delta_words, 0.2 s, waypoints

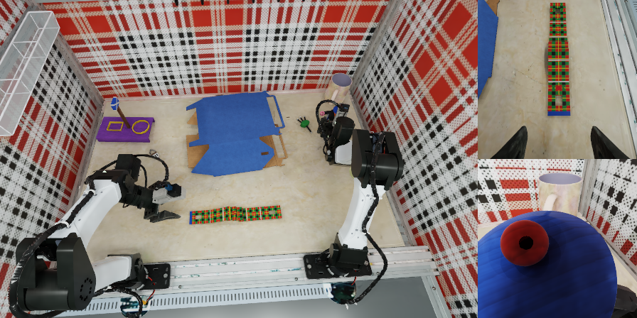R 386 809 665, 24 33 91, 97 -2 -25, 80. L -192 760 286, 70 71 4, 5 0 -100, 65. Camera 874, 0 86 52, 100 0 0

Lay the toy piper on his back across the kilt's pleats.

R left 10 up 41 near 5 tipaway 2 ccw 2 tipleft 1 close 11 L right 0 open 1
